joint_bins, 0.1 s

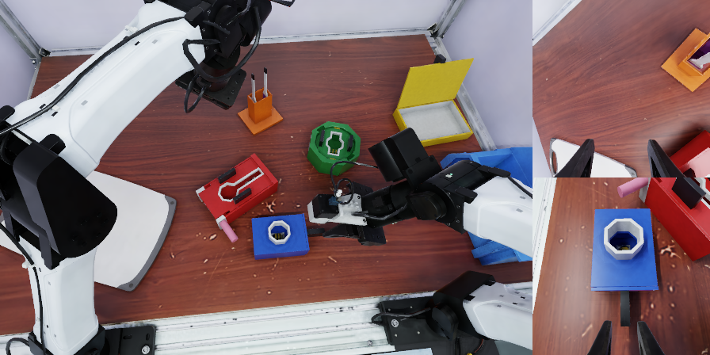R joints 23 68 32 -34 -36 -60, 169 -123 65, 2 64 -77, 100 -1 1, 21. L joints -37 124 124 -75 -25 -8, 423 82 172, 44 22 -87, -34 -86 -39, 50. Camera 10 11 617, 44 -5 -90, -9 -100 0

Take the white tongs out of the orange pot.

128 128 128 128 128 128 59 120 132 130 137 112 107 133
